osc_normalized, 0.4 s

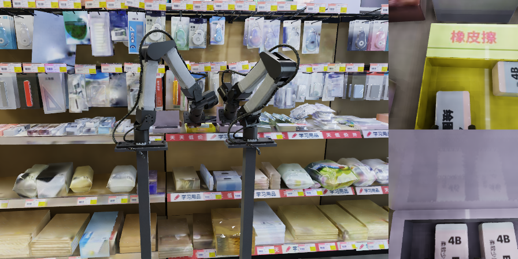R 229 -181 33, 71 -3 -71, -4 -100 0, 33. L 230 -5 26, 73 6 -68, 5 -100 -3, 23. Camera -1194 157 329, 97 -12 -22, -12 -99 0

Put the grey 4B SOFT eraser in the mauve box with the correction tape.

[-0.006, -0.001, 0.158, -0.001, 0.002, 0.001, 0.31, -0.042, 0.064, 0.228, -0.024, 0.002, -0.038, 0.62]
